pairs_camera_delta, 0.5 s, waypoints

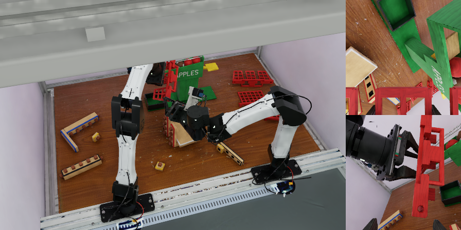R -3 -50 1247, -50 -62 61, 68 16 72, 60. L -51 -148 1364, 21 28 94, 13 -96 25, 47. Camera 1164, 1 -67 -74

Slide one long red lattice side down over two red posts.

R: position x=+9 y=+8 z=+12 rotation rx=-0.3 ry=+2.3 rz=+3.5 grip=+1 | L: position x=-1 y=-2 z=-2 rotation rx=+0.2 ry=+0.0 rz=+0.2 grip=-45
